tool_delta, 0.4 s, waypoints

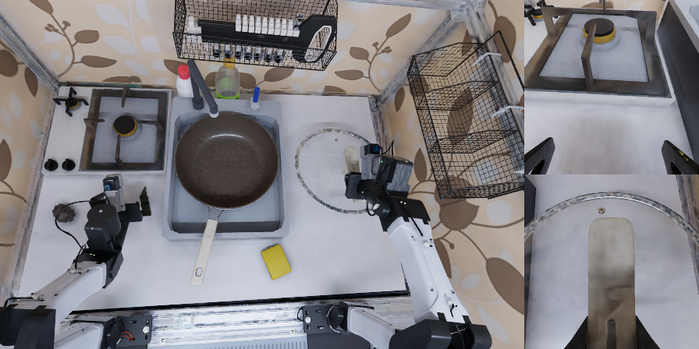R 352 714 248, 1 82 57, 100 0 -1, 35. L -293 796 209, -9 53 85, 100 2 9, 95. Camera 862, 11 94 33, 99 -12 0

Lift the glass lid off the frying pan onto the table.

R525504533506519494465 L500500500
